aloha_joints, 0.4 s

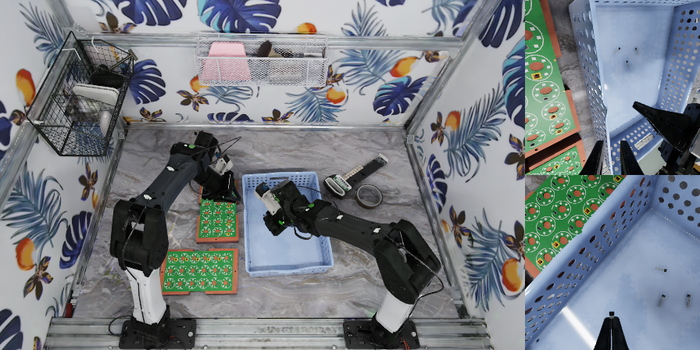R joints 42 102 65 -18 -6 1, 319 6 79, 33 46 -82, 69 -71 -12, 2. L joints -15 112 94 -65 35 -16, 357 107 139, -6 -57 -82, 0 -82 57, 15. Camera -110 43 981, 55 -2 -84, 0 -100 2
[-0.270, 1.952, 1.646, -1.134, 0.605, -0.287, 0.16, 0.727, 1.789, 1.136, -0.316, -0.112, 0.022, 0.03]

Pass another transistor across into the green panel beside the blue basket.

[-0.272, 1.867, 1.586, -1.032, 0.769, 0.007, 0.17, 0.707, 1.725, 1.079, -0.109, -0.182, -0.349, 0.00]
